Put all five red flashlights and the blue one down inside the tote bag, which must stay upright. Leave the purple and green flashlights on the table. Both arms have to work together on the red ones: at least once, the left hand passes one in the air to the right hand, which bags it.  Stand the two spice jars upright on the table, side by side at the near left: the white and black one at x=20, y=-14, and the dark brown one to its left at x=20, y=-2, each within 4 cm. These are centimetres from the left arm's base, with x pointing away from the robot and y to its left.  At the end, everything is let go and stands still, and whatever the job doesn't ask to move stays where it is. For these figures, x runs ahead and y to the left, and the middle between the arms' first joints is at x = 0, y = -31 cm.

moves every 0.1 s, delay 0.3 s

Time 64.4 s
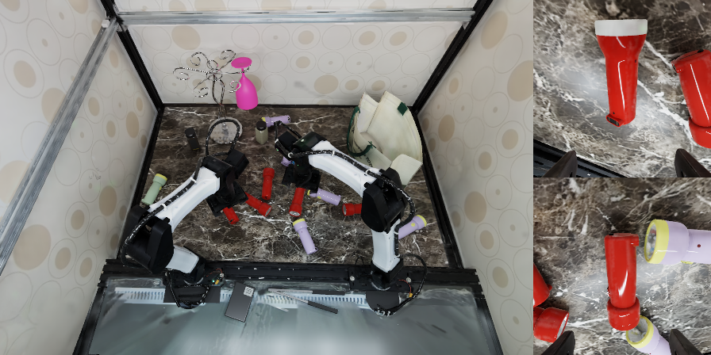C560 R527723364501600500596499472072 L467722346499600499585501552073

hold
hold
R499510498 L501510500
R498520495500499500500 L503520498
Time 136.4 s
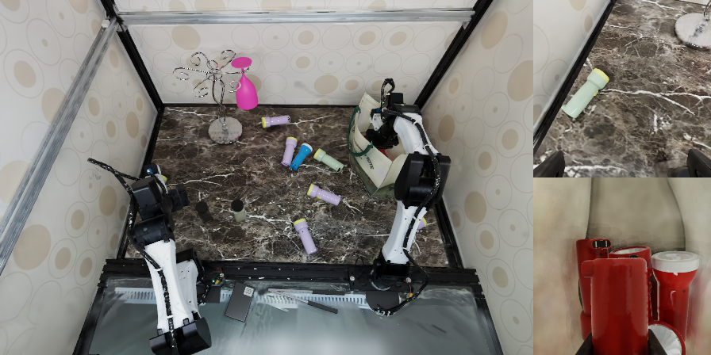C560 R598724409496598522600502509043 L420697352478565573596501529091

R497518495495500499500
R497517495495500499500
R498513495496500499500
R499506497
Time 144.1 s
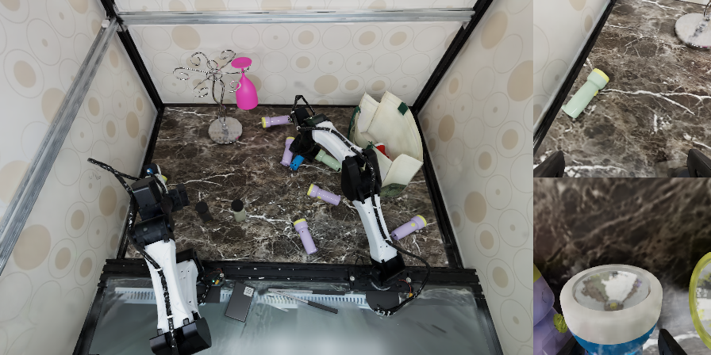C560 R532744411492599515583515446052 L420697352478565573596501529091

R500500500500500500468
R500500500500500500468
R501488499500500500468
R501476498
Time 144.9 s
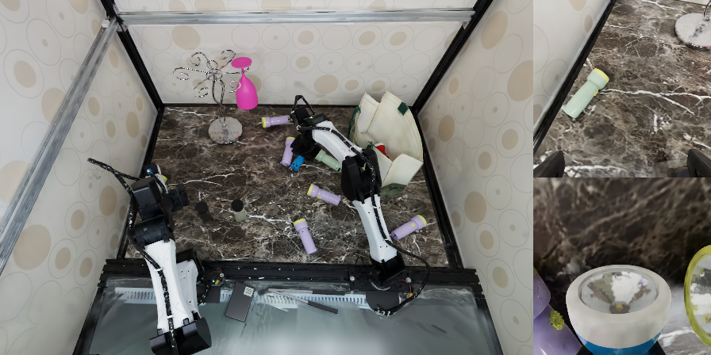C560 R533742410493599514583513445034 L420697352478565573596501529091

R537416479510486492490
R545405479515483490490
R549402479518480489490
R549404480519479488490
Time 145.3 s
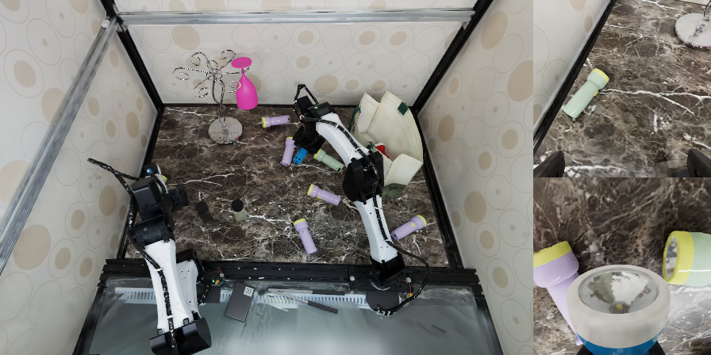C560 R535727409494599515585513449034 L420697352478565573596501529091

R550411480518478487490
R551417479517477486490
R555423481516477486490
R558425484517477486490
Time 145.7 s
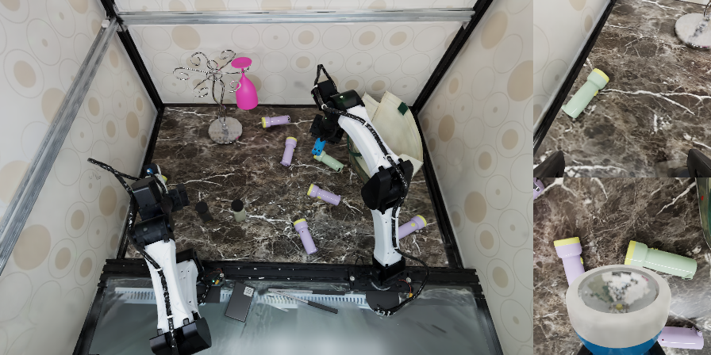C560 R548700402498596529593513465034 L420697352478565573596501529091

R560435490516478487490
R560445494514478488490
R559464501510479489490
R557478506508480490490
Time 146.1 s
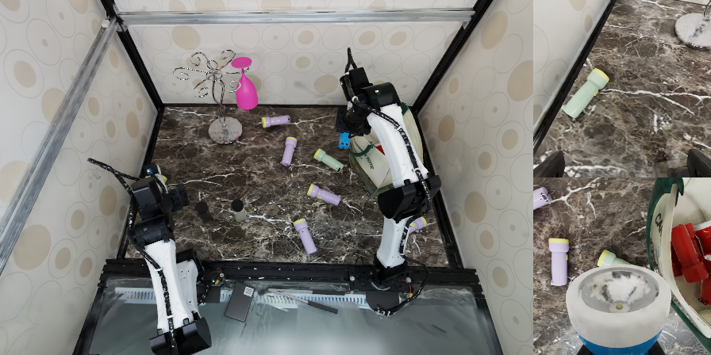C560 R564681397502592539599505484034 L420697352478565573596501529091

R549492510505482492490
R542500513505483493490
R530501515505485495490
R522503516505487497490
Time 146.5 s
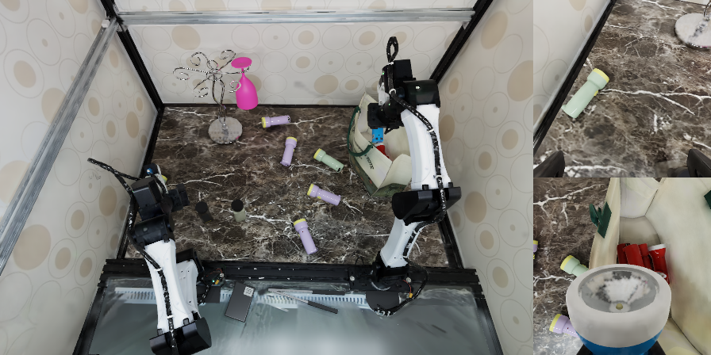C560 R586675398506590543600495497033 L420697352478565573596501529091

R512498516506489498490
R507500514505491498490
R501498512505493499490
R499495509505495499490
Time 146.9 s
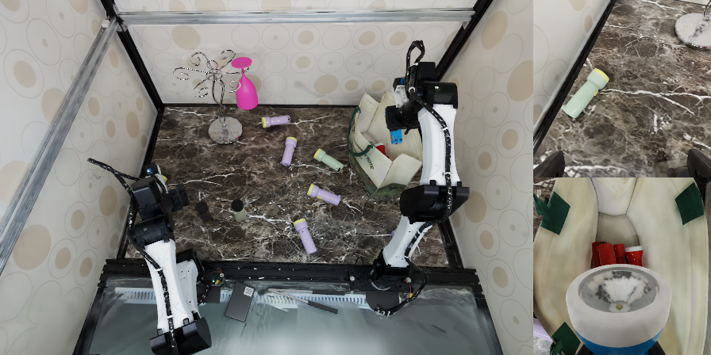C560 R599679399506591541599491506033 L420697352478565573596501529091

R498492507505496500490
R498492506505497500490
R498492506505497500490
R498492506505498500490
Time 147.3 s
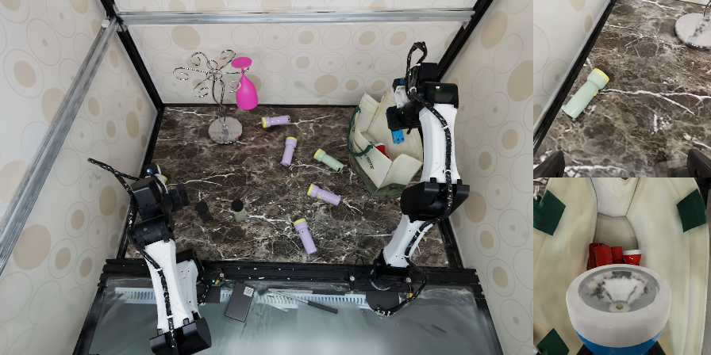C560 R601680401505591541599490510033 L420697352478565573596501529091

R499492505505498500490
R499493503504499500490
R499494501
R500495499
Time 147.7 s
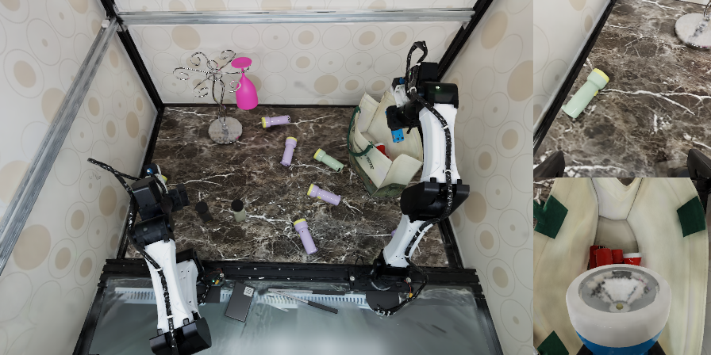C560 R600680402505590543599489511033 L420697352478565573596501529091

R500495498
R500495497
R500494497
R500495497
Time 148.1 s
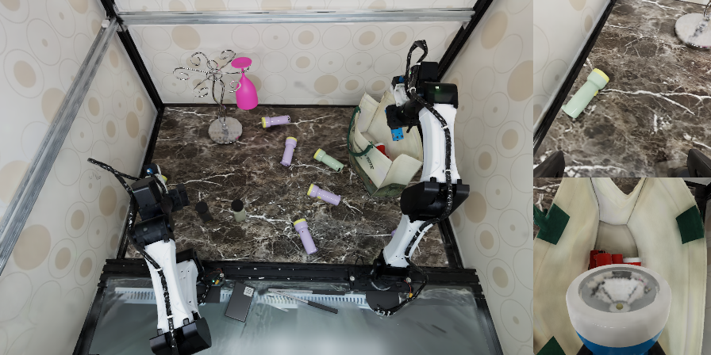C560 R600680403504589545599489512033 L420697352478565573596501529091

R500497498
hold
hold
R500502501
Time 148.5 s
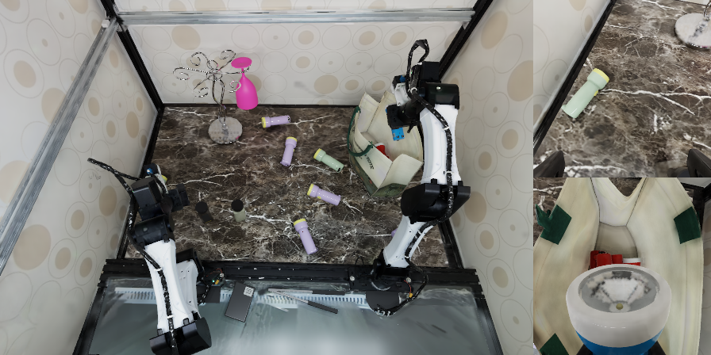C560 R600678403504589546599489512033 L420697352478565573596501529091

R500502500
R500502500
R500502501
R500502500
hold
R500502501
hold
R501512502498500500490
R501523504497500500490
R502538507496500499490
R503542511497500499490
R504545514498501498490
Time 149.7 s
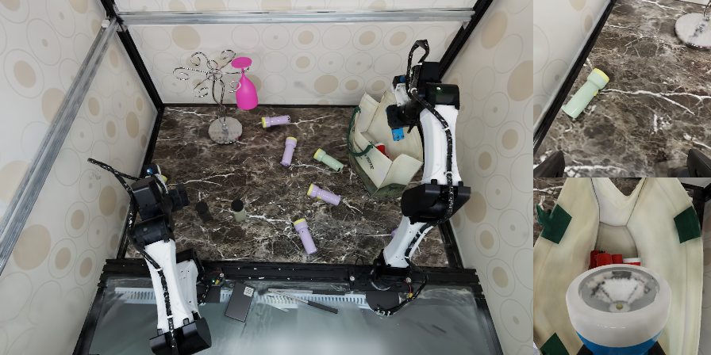C560 R600680403504589545599489512033 L420697352478565573596501529091

R506546517498501498490
R508549516494501497490
R509552515490502496490
R511551510485502495490
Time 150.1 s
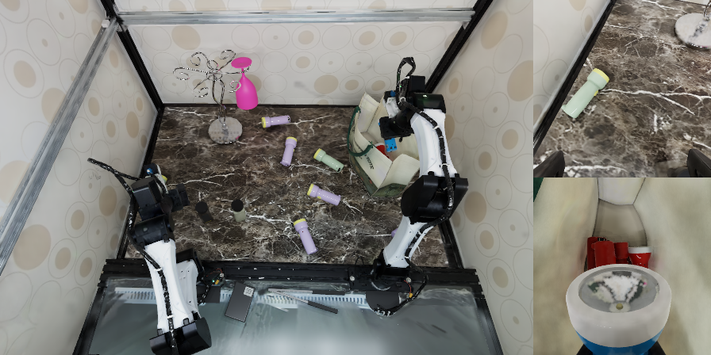C560 R600696403503593536599491513033 L420697352478565573596501529091

R511547503482503495490
R511535499486502496490
R511527497490502496490
R510519495494502497490
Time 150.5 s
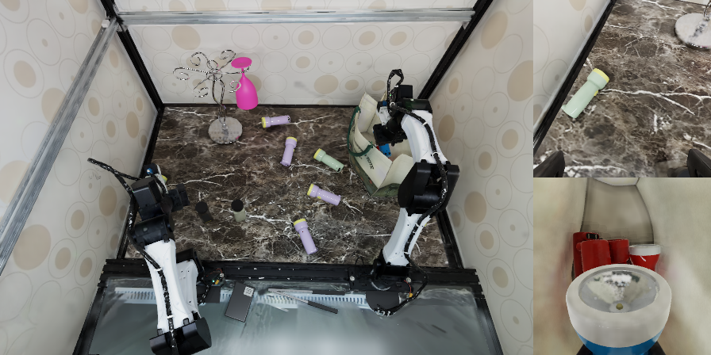C560 R602713406505597525599491513033 L420697352478565573596501529091

R509519495495501498490
R506519494495501498490
R505516495496501498490
R504513497497500498520
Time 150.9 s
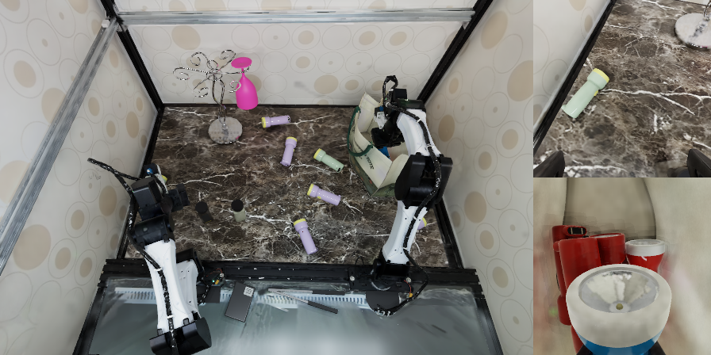C560 R604720407507598518599490513033 L420697352478565573596501529091

R504511498497500498520
R503509498497500499518
R503509496496500499500
R503509496496500499500
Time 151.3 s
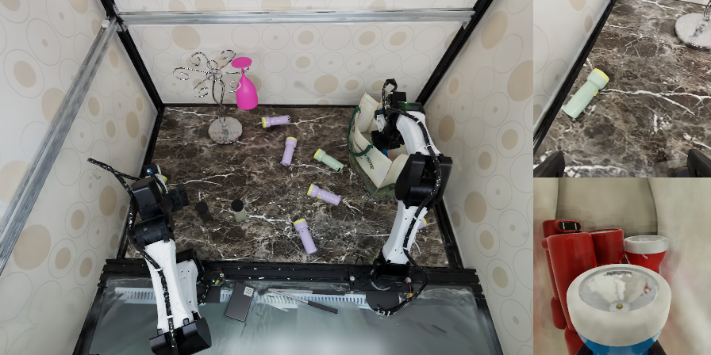C560 R604722406508598517599490512043 L420697352478565573596501529091

R503509496496500499500
R503509495496500499500
R503509496496500499500
R502507496497500499500
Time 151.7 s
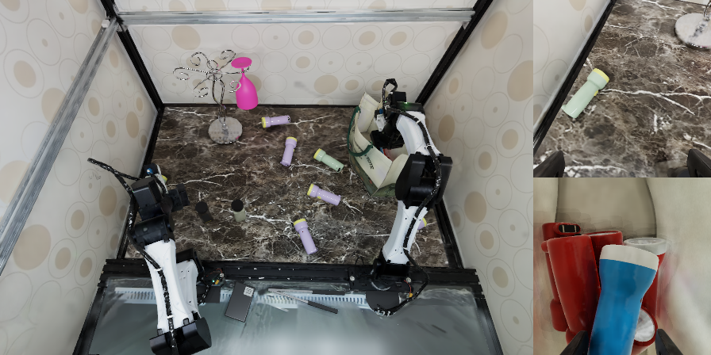C560 R604722406508598517599490512052 L420697352478565573596501529091

R502504497
R501502498
R501501498
R501501498
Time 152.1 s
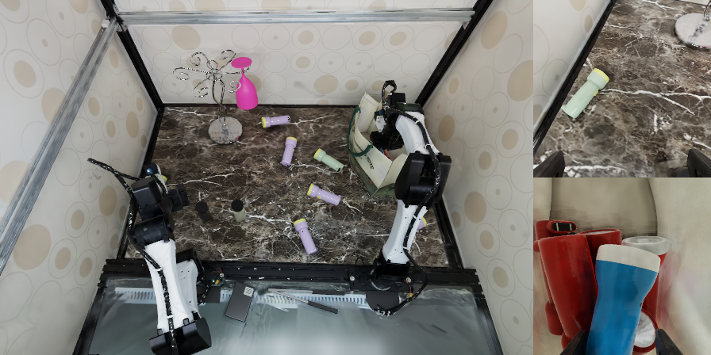C560 R605724406508598516599490512052 L420697352478565573596501529091

R501501498
R501501498
R501501498
hold
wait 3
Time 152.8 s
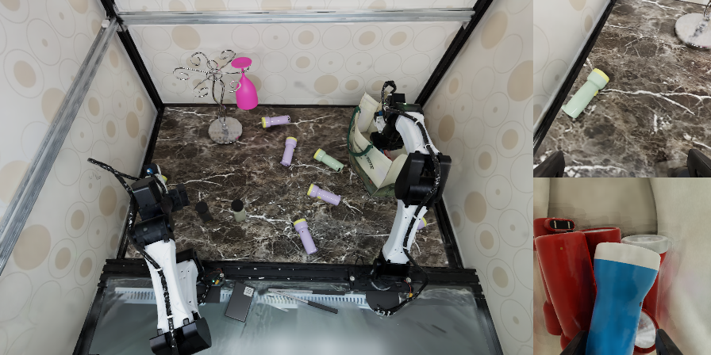C560 R605725406509599515599489513052 L420697352478565573596501529091

R498488501504500501500
R496477501508499501500
R493460502514499502500
R490441505520498503500
R488421506525498504500
R486413504527497505500
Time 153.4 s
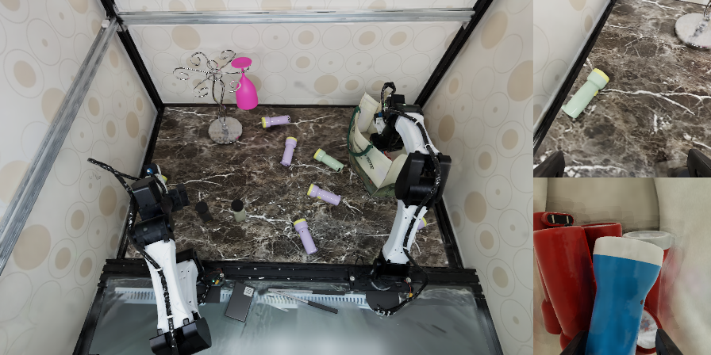C560 R605725404509599514599489513052 L420697352478565573596501529091

R485414497523497505500
R486417493520497505500
R488424494516497504524
R489429495514497504524
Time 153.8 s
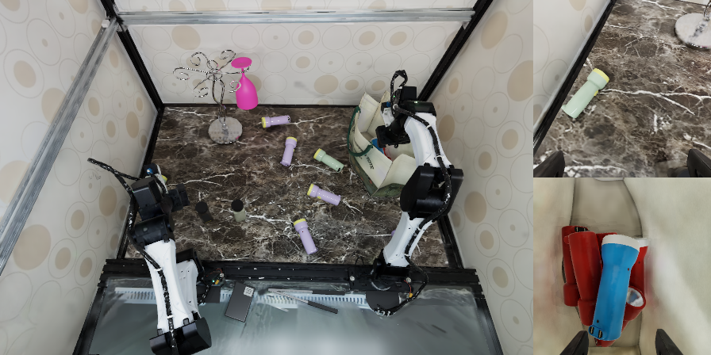C560 R604706403509595531599487511052 L420697352478565573596501529091

R490439496512497504526
R490448496510497503515
R491461496508497503514
R491469498506497503506
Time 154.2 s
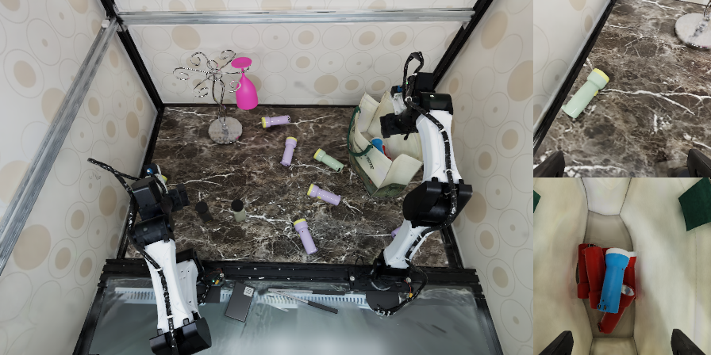C560 R603686402508589544599486510078 L420697352478565573596501529091

R491480500505497503500
R491485502505497503500
R491491503504497503500
R492490504504497503500
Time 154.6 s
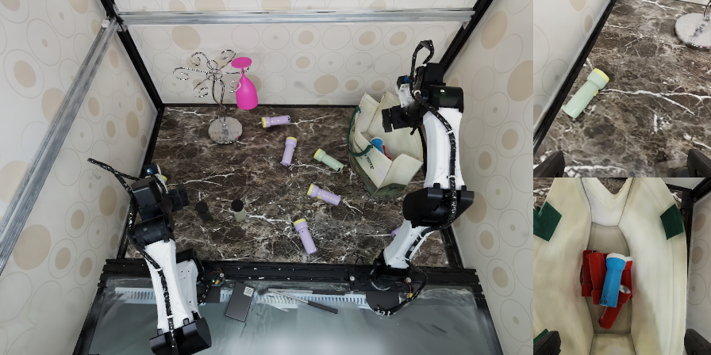C560 R603676401508587548598485510094 L420697352478565573596501529091

R492490504504498503500
R492490505505498503500
R493490505505498503500
R496492505504499502500
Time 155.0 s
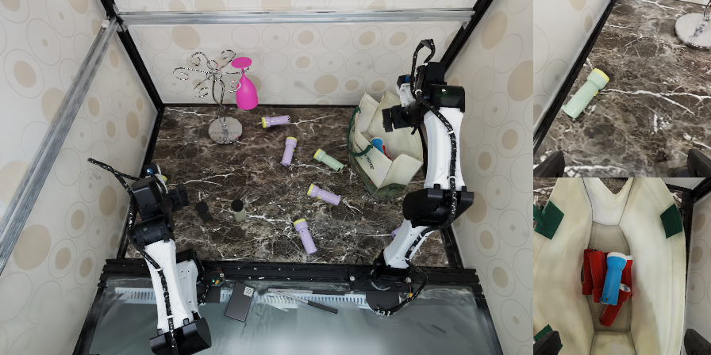C560 R602676400508588548598486511094 L420697352478565573596501529091

R497492504504499501500
R499494503503500500500
R499497502
R499498501
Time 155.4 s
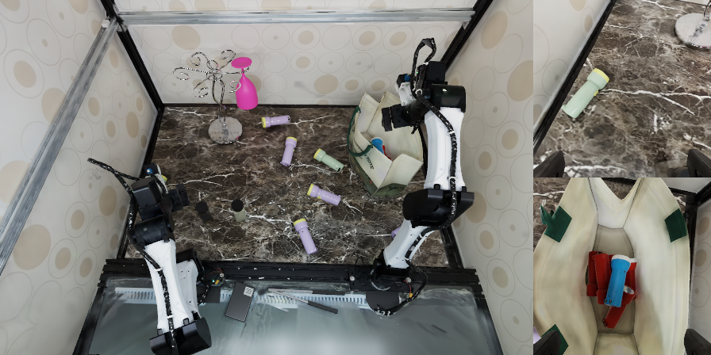C560 R601674401505587550599488512094 L420697352478565573596501529091

hold
hold
hold
hold
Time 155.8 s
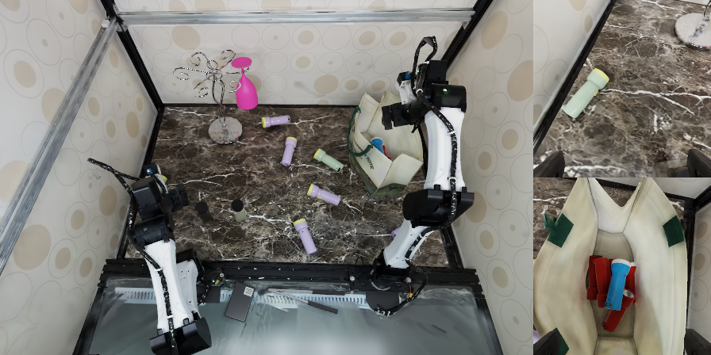C560 R601673402505586551599487512094 L420697352478565573596501529091

hold
hold
hold
hold
hold
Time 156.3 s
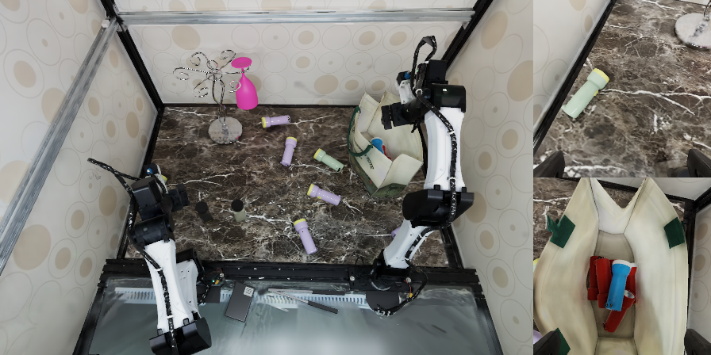C560 R601673402505586551598487512094 L420697352478565573596501529091

hold
hold
hold
hold
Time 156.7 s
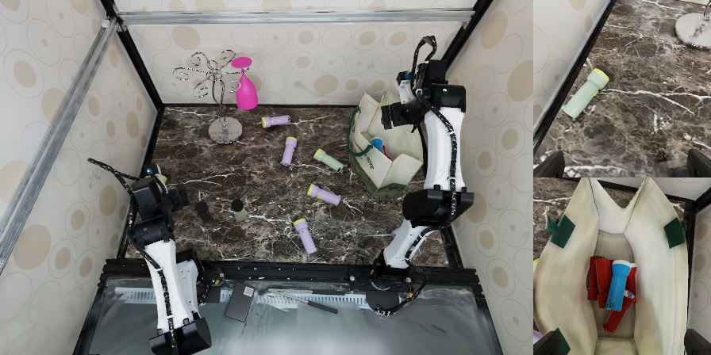C560 R601673402505586552598487512094 L420697352478565573596501529091

hold
hold
hold
hold
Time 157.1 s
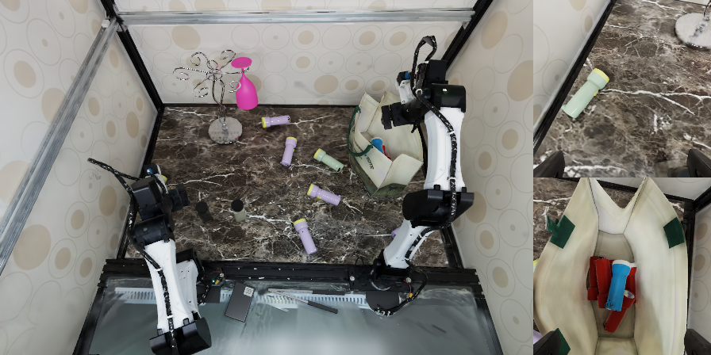C560 R601673402505586552599487512094 L420697352478565573596501529091

done
